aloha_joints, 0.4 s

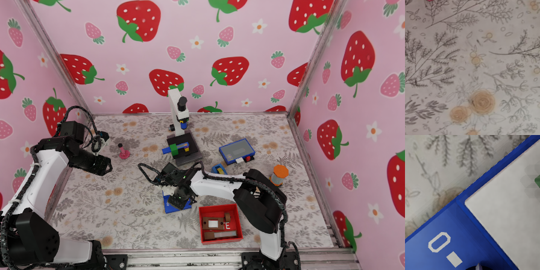R joints 56 107 71 -35 -2 -7, 222 35 43, 15 29 -95, 89 -45 1, 10. L joints 6 81 74 -65 8 25, 302 314 177, 32 -12 -94, -34 -94 0, 68. Camera -141 -67 884, 64 -1 -77, -2 -100 -1
[0.107, 1.417, 1.289, -1.134, 0.146, 0.433, 0.72, 0.985, 1.866, 1.235, -0.613, -0.035, -0.128, 0.11]

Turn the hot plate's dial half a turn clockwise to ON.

[0.107, 1.417, 1.289, -1.134, 0.146, 0.433, 0.72, 1.128, 1.784, 1.020, -0.305, 0.316, 0.513, 0.04]
